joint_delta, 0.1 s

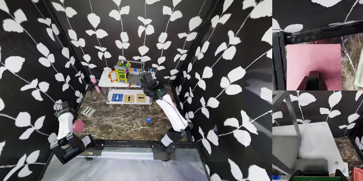R joints 39 92 120 -63 43 25, 368 -155 437, 89 -14 -43, -16 -99 0, 49. L joints 35 65 50 -57 -23 -41, 150 491 134, 1 48 -88, 99 -15 -7, 14. Camera -125 -57 908, 64 0 -77, 2 -100 2

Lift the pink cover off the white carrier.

R500500500500500500457 L498507498528534497486
